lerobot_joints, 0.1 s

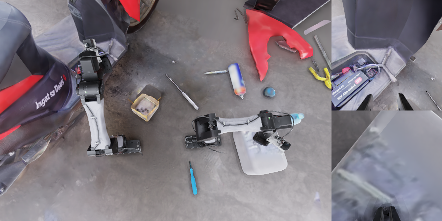R joints -89 72 68 -65 20 42, -49 -499 189, -33 -32 -89, -71 70 2, 9. L joints 0 77 111 -68 0 -8, 336 236 426, 82 1 -57, 9 -99 12, 32. Camera -164 -5 1298, 27 -2 -96, -8 -100 0
{"right_j1.pos": -89.4, "right_j2.pos": 72.3, "right_j3.pos": 67.7, "right_j4.pos": -65.3, "right_j5.pos": 20.2, "right_j6.pos": 41.7, "right_grip.pos": 10, "left_j1.pos": 0.4, "left_j2.pos": 76.7, "left_j3.pos": 110.8, "left_j4.pos": -67.6, "left_j5.pos": 0.4, "left_j6.pos": -8.5, "left_grip.pos": 35}

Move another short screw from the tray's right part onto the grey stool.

{"right_j1.pos": -89.5, "right_j2.pos": 72.0, "right_j3.pos": 67.9, "right_j4.pos": -65.5, "right_j5.pos": 20.0, "right_j6.pos": 41.7, "right_grip.pos": 25, "left_j1.pos": 0.4, "left_j2.pos": 76.7, "left_j3.pos": 110.8, "left_j4.pos": -67.6, "left_j5.pos": 0.4, "left_j6.pos": -8.5, "left_grip.pos": 35}
